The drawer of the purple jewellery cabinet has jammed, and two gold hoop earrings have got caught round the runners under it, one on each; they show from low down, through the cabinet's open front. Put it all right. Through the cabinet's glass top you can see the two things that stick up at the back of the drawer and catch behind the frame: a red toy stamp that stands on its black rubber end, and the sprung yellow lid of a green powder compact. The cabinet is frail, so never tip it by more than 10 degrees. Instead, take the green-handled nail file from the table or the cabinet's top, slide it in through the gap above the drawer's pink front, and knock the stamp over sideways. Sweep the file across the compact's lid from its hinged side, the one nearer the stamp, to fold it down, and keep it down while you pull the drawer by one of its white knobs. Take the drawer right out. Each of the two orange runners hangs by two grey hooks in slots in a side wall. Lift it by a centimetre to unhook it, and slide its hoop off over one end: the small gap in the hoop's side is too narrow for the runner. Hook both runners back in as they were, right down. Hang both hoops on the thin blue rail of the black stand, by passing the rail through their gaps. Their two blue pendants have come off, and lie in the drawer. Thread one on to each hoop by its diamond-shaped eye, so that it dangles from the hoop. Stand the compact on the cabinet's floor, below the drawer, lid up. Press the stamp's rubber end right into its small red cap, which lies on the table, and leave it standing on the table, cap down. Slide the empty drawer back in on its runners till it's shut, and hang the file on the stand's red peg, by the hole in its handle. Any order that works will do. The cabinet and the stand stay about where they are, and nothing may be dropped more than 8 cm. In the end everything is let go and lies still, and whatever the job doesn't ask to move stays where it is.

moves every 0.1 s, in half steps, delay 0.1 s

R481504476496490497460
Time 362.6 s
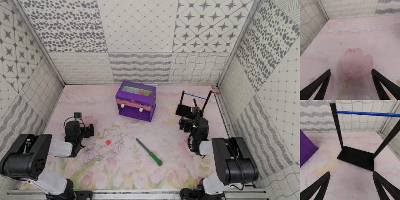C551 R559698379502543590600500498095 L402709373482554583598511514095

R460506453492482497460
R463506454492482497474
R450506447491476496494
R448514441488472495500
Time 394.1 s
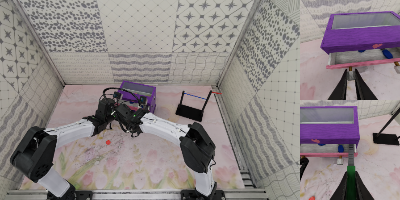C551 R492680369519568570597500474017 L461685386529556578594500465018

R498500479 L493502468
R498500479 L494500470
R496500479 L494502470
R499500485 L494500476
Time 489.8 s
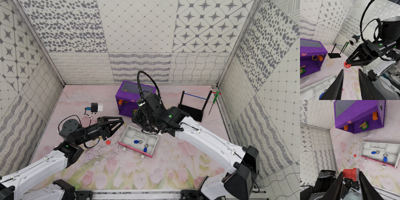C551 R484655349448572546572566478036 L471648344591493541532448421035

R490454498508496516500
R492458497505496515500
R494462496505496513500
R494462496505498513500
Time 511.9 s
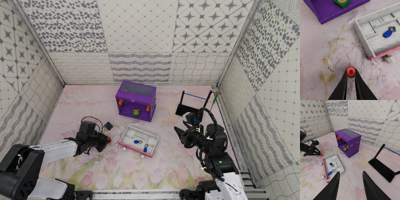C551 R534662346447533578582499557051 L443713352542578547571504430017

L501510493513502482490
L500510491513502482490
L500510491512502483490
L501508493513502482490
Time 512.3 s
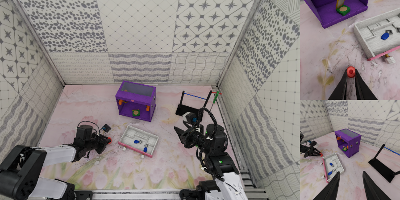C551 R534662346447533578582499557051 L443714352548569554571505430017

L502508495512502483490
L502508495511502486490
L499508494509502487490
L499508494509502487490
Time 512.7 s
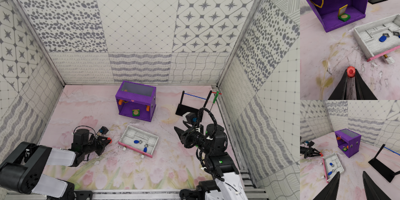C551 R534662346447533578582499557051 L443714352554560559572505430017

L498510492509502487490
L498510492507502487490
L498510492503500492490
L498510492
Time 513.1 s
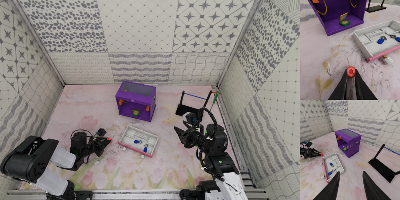C551 R534662346447533578582499557051 L443714352558551563571505430017

L498512492
L498512492494500501490
L498512492494500501490
L498512492494500501490
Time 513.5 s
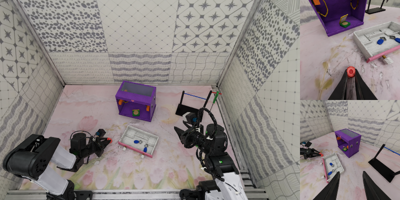C551 R534662346447533578582499557051 L443714352559550564572505430017

L498512492494500501490
L498512492494500501490
L499512494494500501490
L498512492494500501490
L498512492494500501490
L497512495494500501490
L499512494494500501490
L497518490492500502490
L494522488490498503490
L494524488488498504490
L493524486488498504490
L493522486487498502490
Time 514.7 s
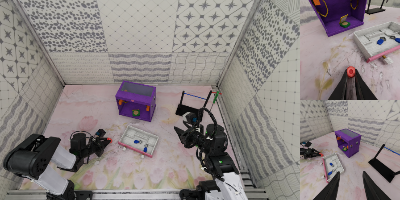C551 R534662346447533578582499557051 L443714352559549564572505430017

L496514488490500503490
L499506494494500501490
L499506494494500501490
L499506494494500501490
L497506495494500501490
L497506495494500501490
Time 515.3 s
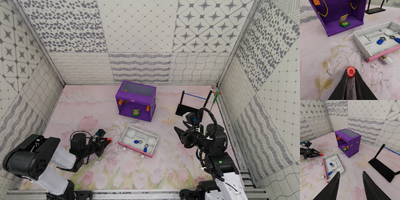C551 R534662346447533578582499557051 L443714352559550564572505430017

L497506495494500501490
L497506495
L500506496
L498506496
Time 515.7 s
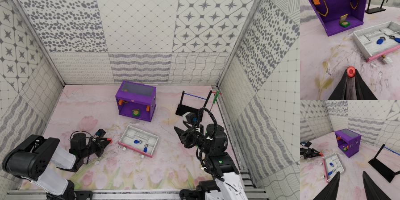C551 R534662346447533578582499557051 L443714352559550564572505430017

L498506496
L498506496
L498506496
L498506496
L498506496
L498506496494500501523
L498506496494500501523
L498506496496500500520
L501492506
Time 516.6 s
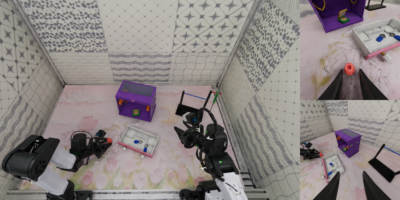C551 R534662346447533578582499557051 L443716350558554561572502430038

L501484511508500498500
L502484513508500498500
L502480513510500497500
L503476514513500498500
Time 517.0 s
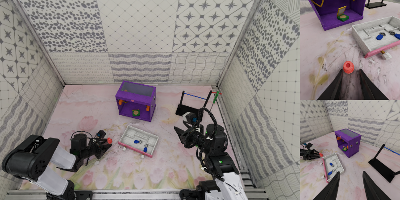C551 R534662346447533578582499557051 L443717349558555560572501430039

L503472514514500497500
L503468514514500497500
L497462513516500496500
L493454508516500496500
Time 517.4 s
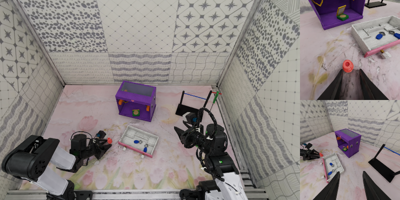C551 R534662346447533578582499557051 L443717349558555560572501430039

L487454500513500498500
L485454492511500499500
L478460480508502498500
L474470471506504499500
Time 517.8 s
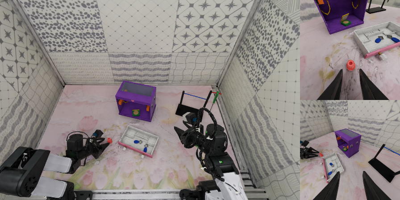C551 R534662346447533578582499557051 L440711348557552564573503432039

L474478466504506500500
L486484473504508500500
L493484477503510501500
L495486480503510501500
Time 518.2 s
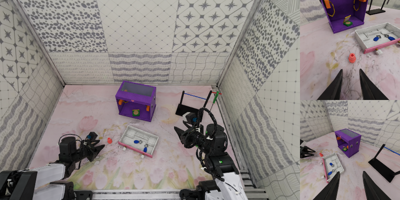C551 R534662346447533578582499557051 L435709344556552565574503433039

L493482486506508499500
L494480488508508498500
L495480489506508499500
L495480489509508500500
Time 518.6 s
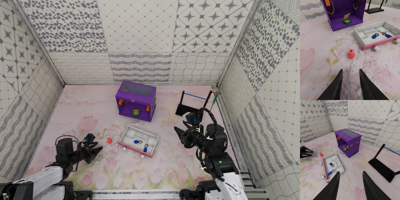C551 R534662346447533578582499557051 L433708341556553564574502433039

L495478491509508500500
L498478496509508500500
L502480499509508500500
L505480504511506499500
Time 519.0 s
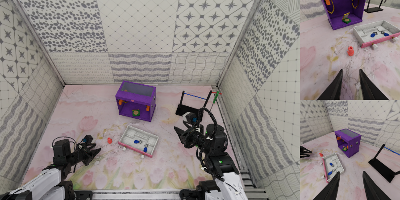C551 R534662346447533578582499557051 L432708338557554563574501432039

L505478509513506498500
L504474512513506500500
L504476512513504500500
L502476513513504500500
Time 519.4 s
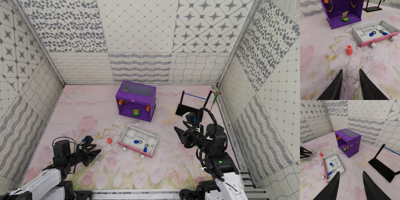C551 R534662346447533578582499557051 L432709337557554562573500432039

L503474514513504500500
L503476514513504500500
L503476514513504500500
L503476514513504500500
L503474514513504500500
L503474514513504500500
L503476514513504500500
L512458528522504511511
L519442542531502525511
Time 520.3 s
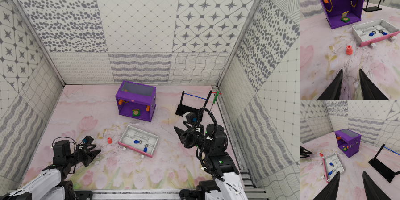C551 R534662346447533578582499557051 L432708337557554562573501432041

L525426557538500535506
L517422570541492540500
L509430574540486543500
L506436573541482544500
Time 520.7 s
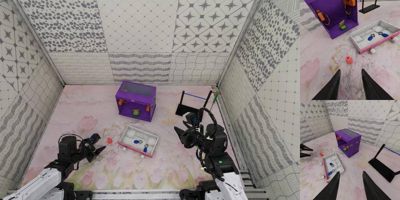C551 R534662346447533578582499557051 L439701342554554565566521428049

L503436577543482545500
L505430580545482544500
L507424584549484543500
L511422584550484542500
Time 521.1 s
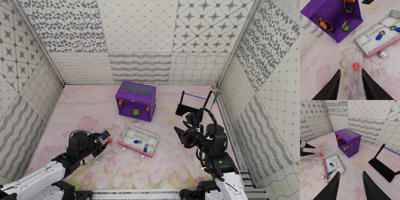C551 R534662346447533578582499557051 L442698349540556572559544433049

L512426581552486541500
L514426580552486541500
L516426580554488540500
L520424579554488540500
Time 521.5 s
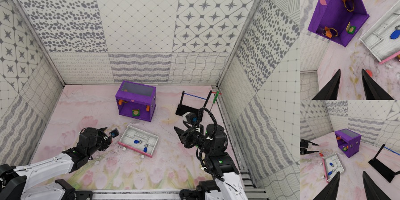C551 R534662346447533578582499557051 L446696356527553581546567441049

L522426579555490537500
L521428577555490537500
L523430576554490535500
L526430572554490535500
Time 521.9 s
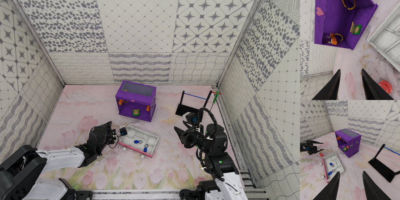C551 R534662346447533578582499557051 L450695365516544589527584454049

L528434573556492535500
L526438570555492533500
L523444571553492529500
L522442570551492521500
